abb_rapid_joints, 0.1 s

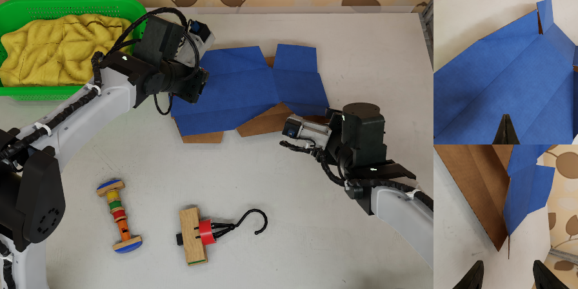R joints 9 82 38 4 3 -70, 381 -251 88, 76 8 -65, 65 -25 72, 55. L joints -28 122 100 -30 15 -1, 471 9 111, 39 -50 -77, -58 -79 21, 0. Camera 14 -27 834, 40 1 -92, 0 -100 -1
T_ROB_R: MoveAbsJ [9.3,82.1,37.5,4.3,2.5,-69.7], vmax, fine, tool0;
T_ROB_R: g_MoveTo 55.2;
T_ROB_L: MoveAbsJ [-27.6,122.5,100.2,-30.3,15.1,-0.6], vmax, fine, tool0;
T_ROB_L: g_MoveTo 0.0;

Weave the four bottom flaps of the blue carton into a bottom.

T_ROB_R: MoveAbsJ [9.4,82.1,37.5,5.1,2.3,-69.5], vmax, fine, tool0;
T_ROB_R: g_MoveTo 53.9;
T_ROB_L: MoveAbsJ [-27.8,122.3,100.1,-30.3,15.2,-0.5], vmax, fine, tool0;
